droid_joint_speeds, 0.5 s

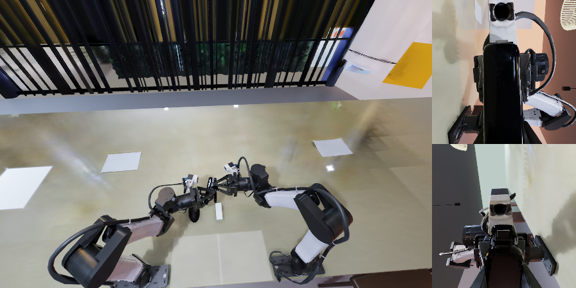R joints 28 98 40 52 -60 88, 280 2 201, 3 100 -4, -4 -4 -100, 29. L joints -32 85 23 62 45 -91, 242 18 203, 23 -97 0, 2 1 100, 29. Camera -79 22 861, 67 -4 -74, -6 -100 0

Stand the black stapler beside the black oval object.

[0.00, -0.01, 0.00, -0.01, 0.00, 0.00, 0.42, 0.00, 0.01, 0.00, 0.00, 0.00, -0.01, 1.00]
